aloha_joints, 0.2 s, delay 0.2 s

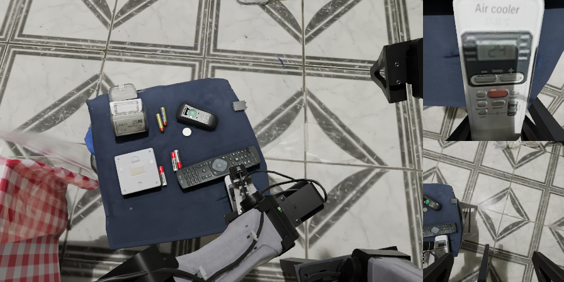R joints -13 77 100 -83 -4 -13, 283 -275 321, 48 -2 -87, 1 -100 3, 92. L joints -68 106 59 -39 -5 -75, 136 -57 0, 11 -1 -99, 12 -99 2, 52. Camera 97 31 716, 31 -5 -95, -17 -98 0
[-1.191, 1.850, 1.032, -0.688, -0.084, -1.315, 0.57, -0.220, 1.350, 1.742, -1.451, -0.078, -0.220, 1.00]

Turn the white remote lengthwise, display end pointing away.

[-1.195, 1.875, 1.005, -0.639, -0.082, -1.319, 0.46, -0.220, 1.350, 1.742, -1.451, -0.078, -0.220, 1.00]
